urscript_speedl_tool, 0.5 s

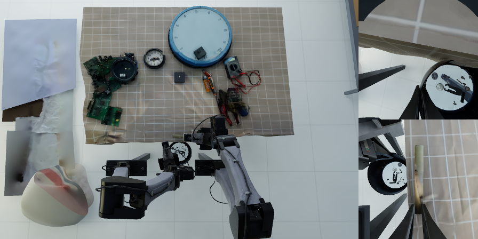R 85 794 -5, -48 88 5, 5 -3 100, 16. L -63 872 -95, -15 90 40, 97 6 23, 6. Camera 823, 0 99 11, 100 0 0

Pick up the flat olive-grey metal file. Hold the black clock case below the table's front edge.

speedl(in_tool([-0.023, 0.076, -0.014, 0.07, -0.04, 0.03]), a=5) # right
rq_move(255) # right
speedl(in_tool([0.023, -0.027, -0.087, -0.05, -0.01, 0.13]), a=5) # left
rq_move(255) # left
